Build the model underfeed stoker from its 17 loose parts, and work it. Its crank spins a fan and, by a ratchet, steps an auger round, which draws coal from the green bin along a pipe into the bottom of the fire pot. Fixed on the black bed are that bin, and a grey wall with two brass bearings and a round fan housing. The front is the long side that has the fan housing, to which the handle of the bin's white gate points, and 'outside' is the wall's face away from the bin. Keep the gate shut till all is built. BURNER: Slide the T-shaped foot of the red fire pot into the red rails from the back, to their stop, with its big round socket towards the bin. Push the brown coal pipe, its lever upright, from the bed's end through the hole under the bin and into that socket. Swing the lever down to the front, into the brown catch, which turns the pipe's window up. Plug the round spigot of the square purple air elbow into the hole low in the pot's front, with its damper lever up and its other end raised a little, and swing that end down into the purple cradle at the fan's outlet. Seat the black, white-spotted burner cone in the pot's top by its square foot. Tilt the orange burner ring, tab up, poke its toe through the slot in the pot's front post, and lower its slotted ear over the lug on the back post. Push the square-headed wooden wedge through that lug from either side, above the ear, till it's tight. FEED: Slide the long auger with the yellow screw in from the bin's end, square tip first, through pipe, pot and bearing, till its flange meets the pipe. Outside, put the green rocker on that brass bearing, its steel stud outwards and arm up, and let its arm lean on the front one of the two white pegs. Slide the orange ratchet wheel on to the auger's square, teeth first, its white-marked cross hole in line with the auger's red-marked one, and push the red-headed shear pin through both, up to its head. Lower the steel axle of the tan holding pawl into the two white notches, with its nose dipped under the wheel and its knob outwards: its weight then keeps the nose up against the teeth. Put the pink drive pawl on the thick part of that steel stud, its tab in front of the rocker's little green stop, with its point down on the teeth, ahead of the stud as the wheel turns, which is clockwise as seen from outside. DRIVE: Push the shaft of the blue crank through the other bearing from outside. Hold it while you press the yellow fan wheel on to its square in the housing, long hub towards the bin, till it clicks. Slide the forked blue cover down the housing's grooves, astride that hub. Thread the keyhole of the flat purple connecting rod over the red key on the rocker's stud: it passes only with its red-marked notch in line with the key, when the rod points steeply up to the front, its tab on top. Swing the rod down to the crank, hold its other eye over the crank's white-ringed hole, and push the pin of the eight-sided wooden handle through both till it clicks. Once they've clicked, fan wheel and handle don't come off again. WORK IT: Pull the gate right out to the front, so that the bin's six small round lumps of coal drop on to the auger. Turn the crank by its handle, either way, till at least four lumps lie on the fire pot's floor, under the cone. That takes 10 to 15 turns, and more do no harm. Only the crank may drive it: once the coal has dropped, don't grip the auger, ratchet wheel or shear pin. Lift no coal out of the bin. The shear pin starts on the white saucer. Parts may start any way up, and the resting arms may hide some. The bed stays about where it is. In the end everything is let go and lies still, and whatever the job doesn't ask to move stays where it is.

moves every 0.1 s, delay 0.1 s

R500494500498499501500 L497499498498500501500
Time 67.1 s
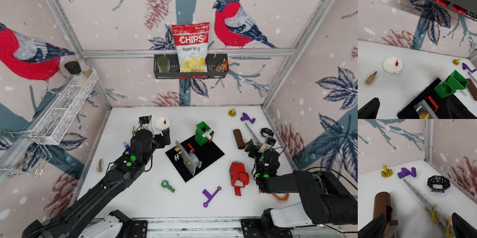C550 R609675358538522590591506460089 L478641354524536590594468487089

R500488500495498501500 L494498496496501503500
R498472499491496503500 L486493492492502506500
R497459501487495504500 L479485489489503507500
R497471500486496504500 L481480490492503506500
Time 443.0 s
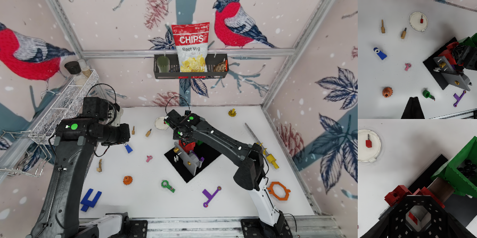C550 R509666364511587549599496484073 L449628336523584549596474500000

R501502500498499503490
R501502500498500503490
R501502501498500503490
R501502501498500503490
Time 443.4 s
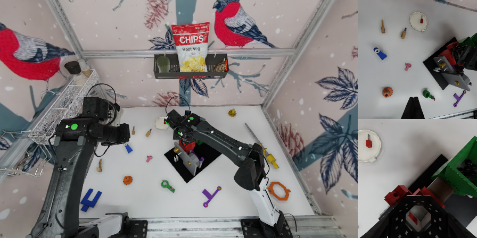C550 R509666364511587549599496484073 L449628336523584549596474500000

R501502501498500503490
R501502500498500503490
R501502500498500503490
R500501500499500501514
R500500500500500500505
R501500500
R504500501
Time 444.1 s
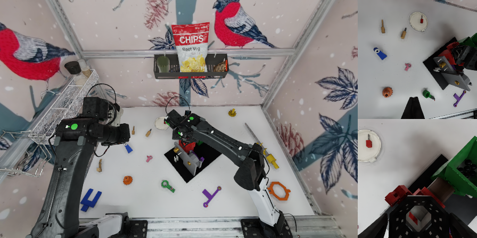C550 R509666364511587549599496484080 L449628336523584549596474500000

R506500501
R507500500
R507499500
R507495500
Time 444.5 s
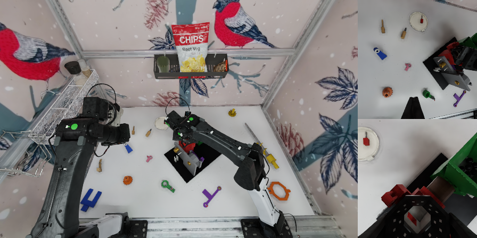C550 R510668363512587547599495485078 L449628336523584549596474500000

R506491501
R505489501
R505488501
R505488501
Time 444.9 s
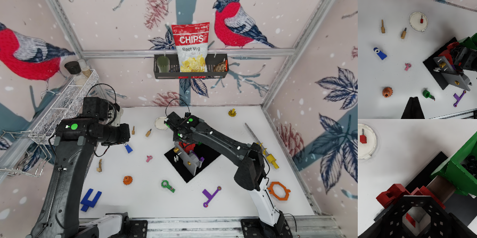C550 R510669363512587547599494485078 L449628336523584549596474500000

R505488500
R505488500
R505488500
R505488501
R505488500
R505488500
R505488500
R505488500
R505488500
R504488501
R503491502
R503495502
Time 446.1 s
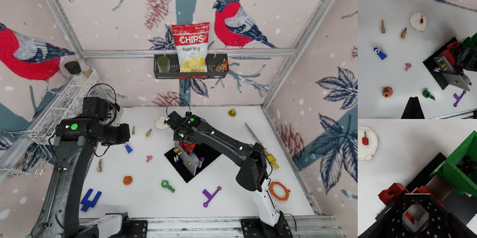C550 R510667363512587548599495485078 L449628336523584549596474500000

R503496502
R502496502
R502496501
R502496501
R502496501
R502496501
R502496501
R502496501
R501497501
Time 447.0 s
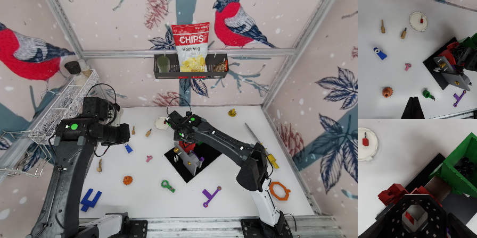C550 R511666363511587548599496484078 L449628336523584549596474500000

hold
hold
hold
hold
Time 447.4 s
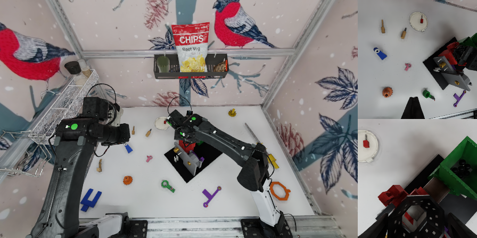C550 R511666364511587549599496484078 L449628336523584549596474500000

R500501499
R502502499
R503502499
R504501499
R502499500
hold
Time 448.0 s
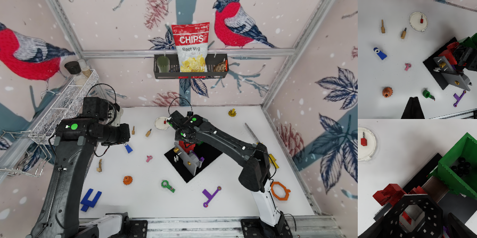C550 R512667363511587548599496484078 L449628336523584549596474500000

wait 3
R501500500
R502500499
R503501499
R502501499
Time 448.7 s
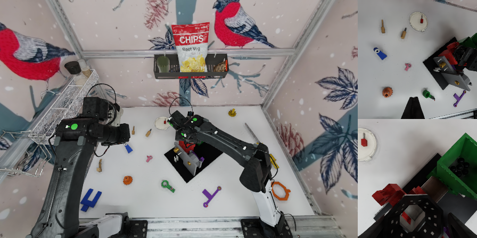C550 R513666363511587548599496484078 L449628336523584549596474500000

hold
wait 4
R500501500
R499501500500500500505
R499502501500500500505
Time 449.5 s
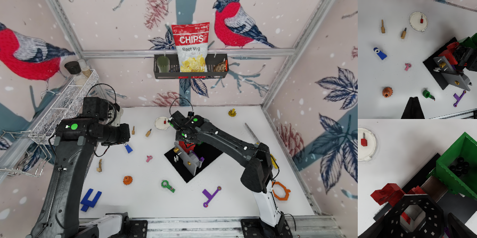C550 R513667363511587549599497485079 L449628336523584549596474500000

R497502501500500500507
R496503501
R495503502500500500504
R494503502
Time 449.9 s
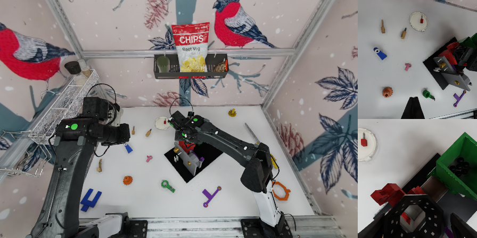C550 R513667363511587549599497484086 L449628336523584549596474500000

R494503502
R494502502
R494503502
R495504501
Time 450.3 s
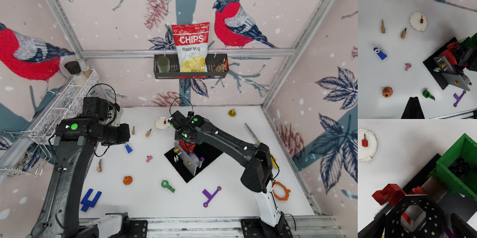C550 R513666363510587549599497484087 L449628336523584549596474500000

R495505501
R495505501
R495505501
R495505501
R495505501
R495505501
R496506501
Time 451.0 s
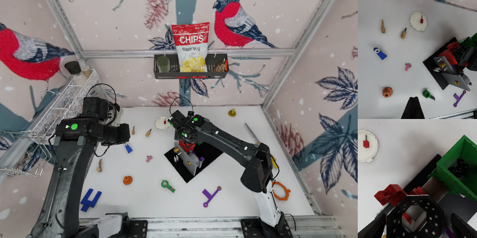C550 R512665363510586550599498484087 L449628336523584549596474500000

R498508500
R500510500498500498500
R500508499
R500508499
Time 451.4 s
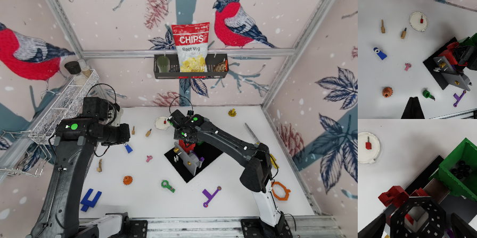C550 R512665364509586550599499484087 L449628336523584549596474500000

R500508499
R502506499
R503505498
R504505497498500498493
R505505496498500498493
R506505496498500498493
R506505495
R507506495
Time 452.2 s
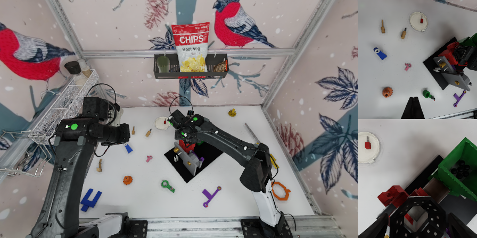C550 R512665364509586550599498484079 L449628336523584549596474500000

R507505495
R505502496
R504498497
R503497498
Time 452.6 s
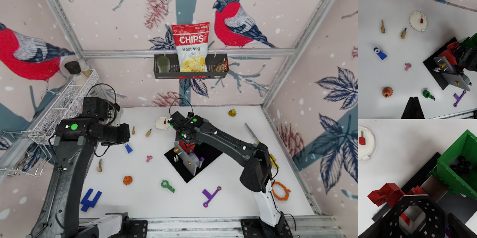C550 R513668363511587548599496485079 L449628336523584549596474500000

R503497498
R503497498
R503497498
R503496498
R503496498
R503495498
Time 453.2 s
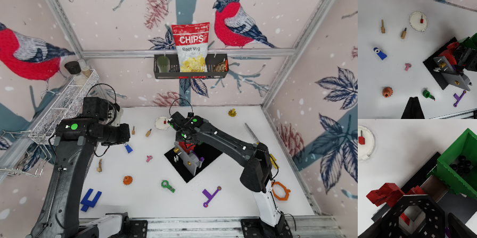C550 R513668363511587548599496485079 L449628336523584549596474500000

R503496499
R503496499
R503496499
R503496499
R502498499
R500500499
